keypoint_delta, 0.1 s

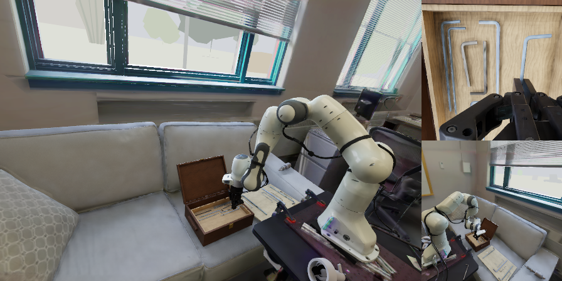R 278 861 927, 9 100 -5, 48 -8 -87, 4. Camera 991, 7 43 90, 99 -16 0

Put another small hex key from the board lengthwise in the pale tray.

R509534508499499497495500505
